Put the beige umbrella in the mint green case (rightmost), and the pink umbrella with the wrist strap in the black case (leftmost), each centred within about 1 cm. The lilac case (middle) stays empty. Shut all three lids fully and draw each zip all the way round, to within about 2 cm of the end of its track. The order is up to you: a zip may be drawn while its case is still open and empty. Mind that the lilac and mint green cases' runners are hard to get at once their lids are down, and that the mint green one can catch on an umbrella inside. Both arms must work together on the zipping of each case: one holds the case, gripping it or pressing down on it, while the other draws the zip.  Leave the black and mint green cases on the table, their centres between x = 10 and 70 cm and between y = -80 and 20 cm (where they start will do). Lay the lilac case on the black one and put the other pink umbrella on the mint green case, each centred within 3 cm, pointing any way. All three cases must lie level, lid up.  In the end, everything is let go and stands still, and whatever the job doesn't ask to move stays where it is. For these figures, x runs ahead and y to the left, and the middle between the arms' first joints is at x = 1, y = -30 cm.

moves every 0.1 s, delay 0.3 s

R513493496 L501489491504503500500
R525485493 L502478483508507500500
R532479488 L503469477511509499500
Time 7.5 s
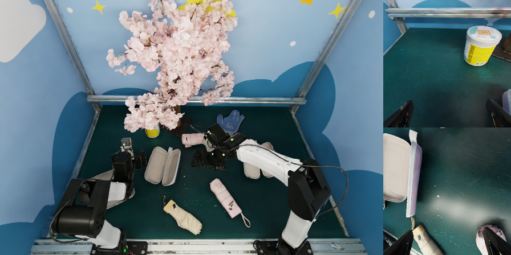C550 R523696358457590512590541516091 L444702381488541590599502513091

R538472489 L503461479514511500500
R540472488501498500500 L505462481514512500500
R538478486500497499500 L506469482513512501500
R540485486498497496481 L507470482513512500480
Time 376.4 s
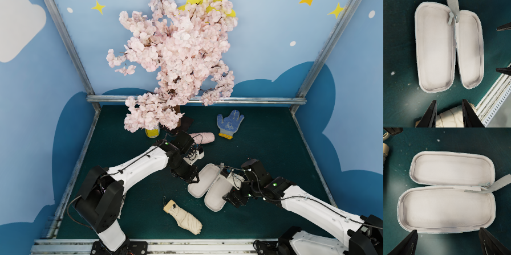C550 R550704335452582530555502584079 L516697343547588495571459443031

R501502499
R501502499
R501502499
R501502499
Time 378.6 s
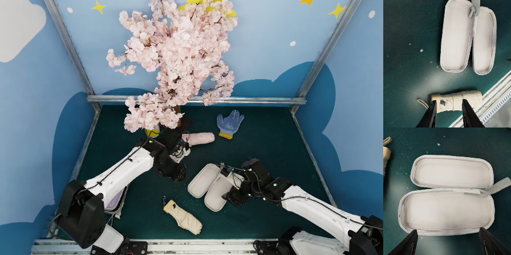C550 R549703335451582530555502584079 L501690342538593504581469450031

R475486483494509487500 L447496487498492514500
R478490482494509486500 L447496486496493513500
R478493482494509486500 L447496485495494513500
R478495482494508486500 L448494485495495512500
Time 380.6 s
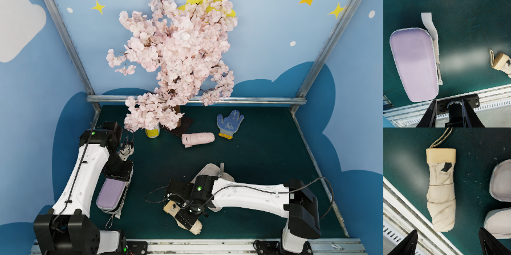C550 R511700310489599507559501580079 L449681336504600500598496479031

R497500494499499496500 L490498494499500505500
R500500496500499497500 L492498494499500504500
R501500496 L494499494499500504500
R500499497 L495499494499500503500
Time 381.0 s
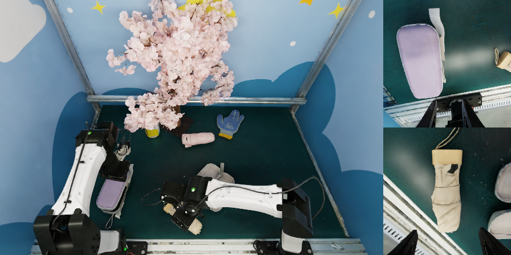C550 R508700308492600505559500581079 L446681336503600499598497480031

R500499497 L495499494499500503500
R500499498 L495498494499500503500
L496499495499500503500
L497499496
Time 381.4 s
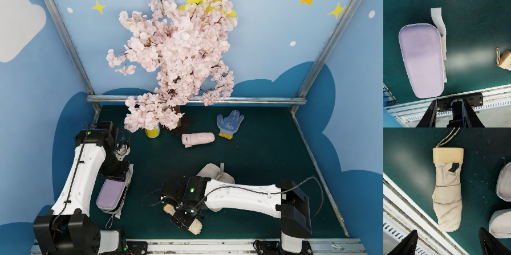C550 R509700308493600505559500581079 L445681336502600499598498480031

L498499497
L500499498
hold
hold
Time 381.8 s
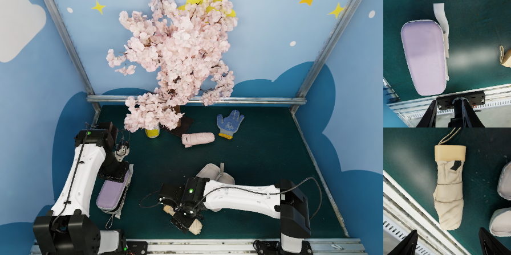C550 R509700307494600504559500581079 L444681335500600498598500480031

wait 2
R495513506
R490525510
R489528511
R492530510
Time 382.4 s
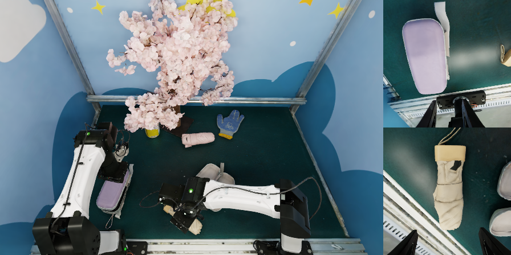C550 R509700307494600504559500581079 L444680334499600498598501480031

R495527509
R498526508
R499524508
R500521507
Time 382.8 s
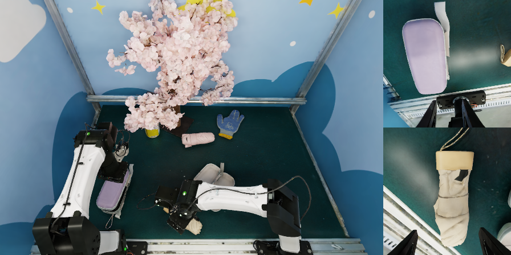C550 R505707308495600504558499581079 L444680334499600498598501480031

R501517506
R502516505
R503516505
R504516505
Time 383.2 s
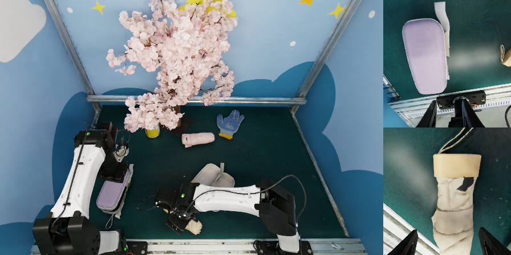C550 R504713309494600505558500581079 L444680334499600498598501480031

R504516505
R504514505
R505511504
R505509504
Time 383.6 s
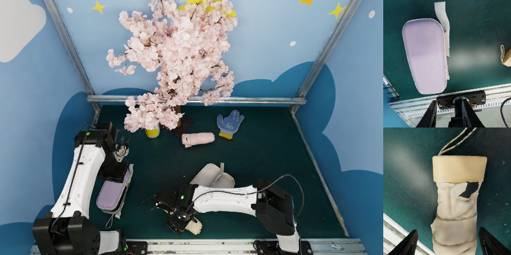C550 R504716309494600505558500581079 L444680334499600498598501480031

R505507504
R505506504
R506506504
R506506504
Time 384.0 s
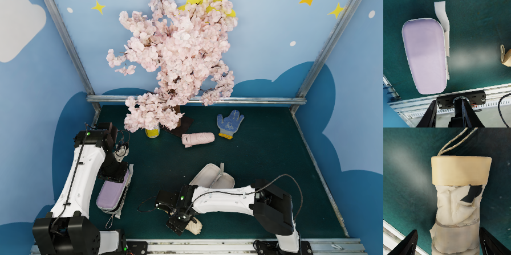C550 R504718309493600505558500581079 L444680334499600498598501480031

R505506504
R503503502
R501502501
hold
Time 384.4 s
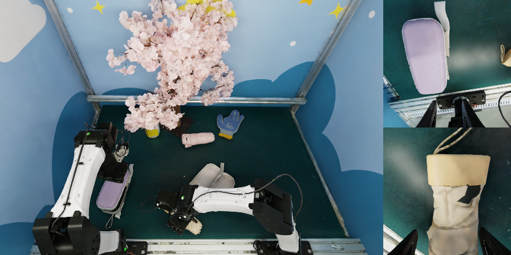C550 R504719310494600505558500581079 L444680334499600498598501480031

hold
hold
hold
R501500500499500500494
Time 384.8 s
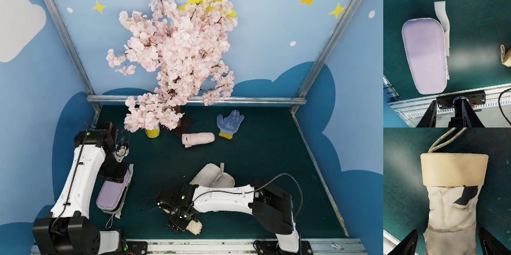C550 R505719310494600505558500581079 L444680334499600498598501480031

R501500500499500500494
R500500500499500500488
R500500499499500500488
R500500498500500500488
R499499498500499500488
R500499498500500500488
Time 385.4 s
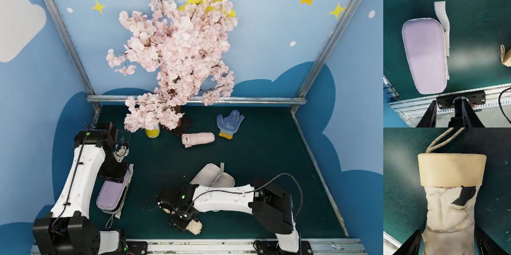C550 R505720311494600505558500581068 L444680334499600498598501480031

R500499499500500500488
R499499499499500500488
R499499499499500500488
R500499499500500500488
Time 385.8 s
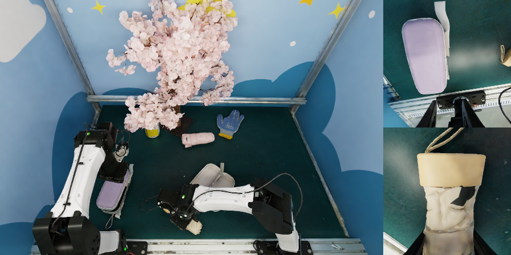C550 R505720311494600505558499581052 L444680334499600498598501480031

R500499499500500500494
R500499500500500500494
R500499500500500500494
R500500500500500500504
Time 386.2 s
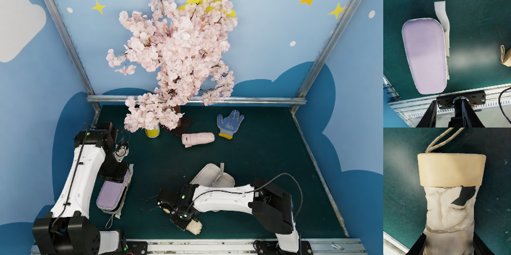C550 R505720311494600505558499581049 L444680334499600498598501480031

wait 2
R500477500
R500455500
R499446503500503501500
R498445506501506503500
R505453511501514503500
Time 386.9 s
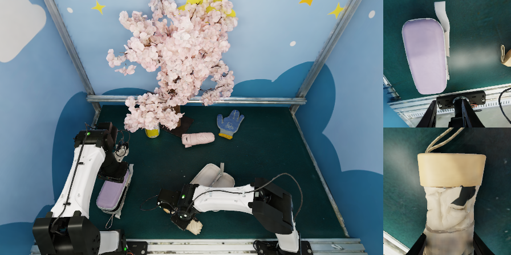C550 R506718310496600504558499581049 L444680334499600498598501480031

R511460516501521503500
R515468523501527503500
R515473528502529504500
R513476528503529504500
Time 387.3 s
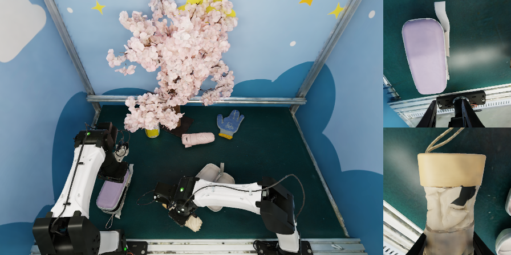C550 R505708312497600504563499578049 L444680334499600498598501480031

R510478528504529505500
R509478527505529505500
R509478528505530505500
R509478529506530505500
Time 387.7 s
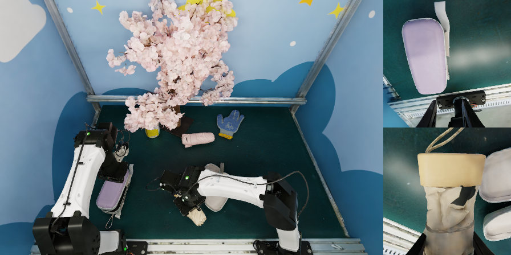C550 R511706319501600503581497559049 L444680334499600498598501480031

R509479529506530505500
R510480529506530505500
R510480529506530504500
R511480530506530504500
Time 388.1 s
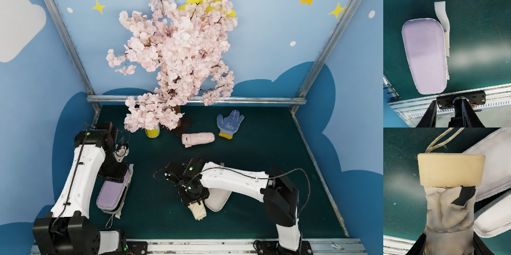C550 R515705326503600503594497534049 L444680334499600498598501480031

R510481530506530503500
R512484529506530502500
R513486529505530501500
R514490529505530500500
